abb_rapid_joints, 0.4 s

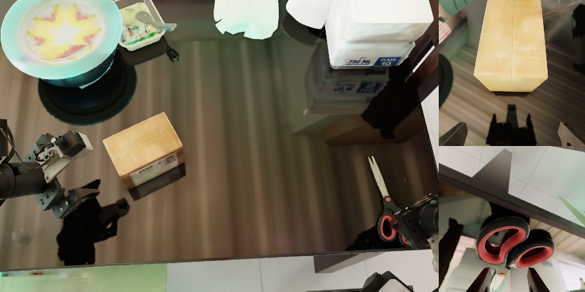R joints -45 69 35 -50 -12 110, 162 -411 37, 23 9 -97, -43 91 -1, 38. L joints 0 73 41 -33 40 54, 268 212 98, 32 -63 -71, -88 -47 1, 92. Camera -4 -4 858, 38 -5 -92, -6 -100 4
T_ROB_R: MoveAbsJ [-45.2,69.1,35.3,-49.9,-12.5,110.2], vmax, fine, tool0;
T_ROB_R: g_MoveTo 38.4;
T_ROB_L: MoveAbsJ [0.5,73.4,40.9,-32.7,39.6,54.0], vmax, fine, tool0;
T_ROB_L: g_MoveTo 91.8;

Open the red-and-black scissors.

T_ROB_R: MoveAbsJ [-45.5,69.2,34.0,-49.1,-12.4,110.2], vmax, fine, tool0;
T_ROB_R: g_MoveTo 38.2;
T_ROB_L: g_MoveTo 92.0;
